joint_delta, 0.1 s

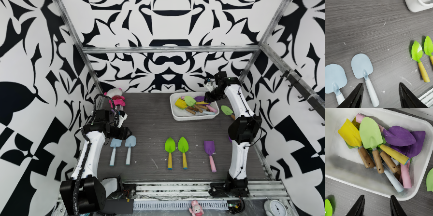R joints 4 127 133 -75 -9 -15, 501 -250 192, 34 18 -92, 34 -94 -5, 39. L joints 8 68 59 -58 28 18, 269 264 178, 39 -41 -83, -33 -90 29, 55. Camera -118 63 895, 62 -1 -78, -1 -100 0

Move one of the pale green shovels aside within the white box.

R456606547458405307493 L500500500500500500501
